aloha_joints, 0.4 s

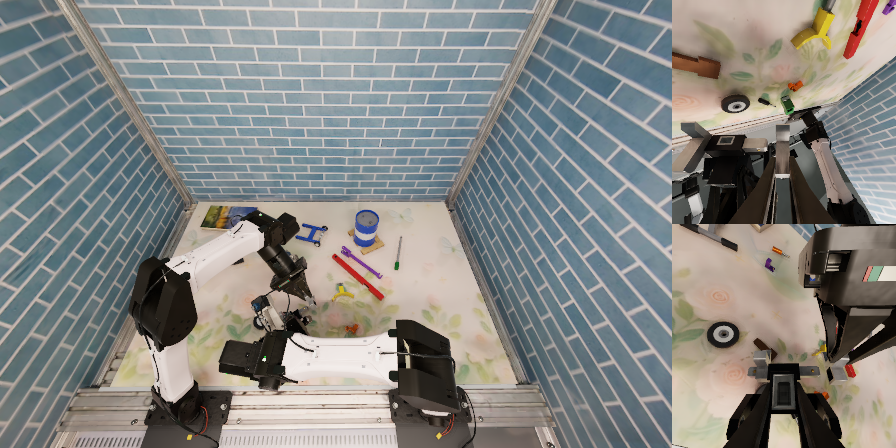R joints 82 108 83 -56 46 43, 172 53 135, 72 1 -69, 40 -83 40, 25. L joints -32 114 96 -80 45 -44, 236 14 151, -46 -56 -70, 37 -83 42, 14. Camera -53 -58 801, 64 -1 -77, -1 -100 1
[-0.558, 1.997, 1.684, -1.391, 0.793, -0.773, 0.15, 1.439, 1.879, 1.451, -0.982, 0.806, 0.759, 0.27]

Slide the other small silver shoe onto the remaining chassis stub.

[-0.542, 2.028, 1.705, -1.437, 0.806, -0.739, 0.00, 1.439, 1.879, 1.451, -0.982, 0.806, 0.759, 0.00]
